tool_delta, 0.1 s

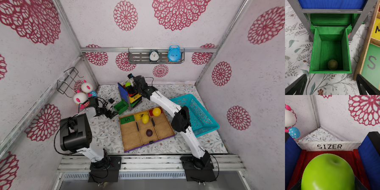R -105 568 567, -62 45 65, 72 0 69, 64. L -249 727 437, 53 69 50, 68 0 -73, 91. Camera 800, 0 77 64, 100 0 0

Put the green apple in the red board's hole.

R502501499499501499517 L500500500500500500501
